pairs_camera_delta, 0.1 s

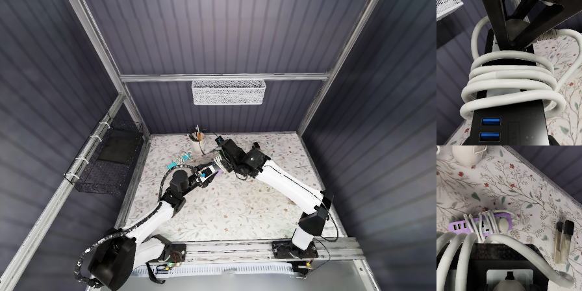R 58 50 752, -10 -12 99, 79 -61 1, 29. L -27 109 770, 74 -46 49, 56 83 -8, 49. Camera 912, -1 -63 -78

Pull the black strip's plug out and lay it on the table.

R: position x=-3 y=-3 z=-17 rotation rx=+0.9 ry=-2.1 rz=-0.3 grip=-29 | L: position x=-6 y=+8 z=+20 rotation rx=-2.0 ry=+0.1 rz=-0.7 grip=-11
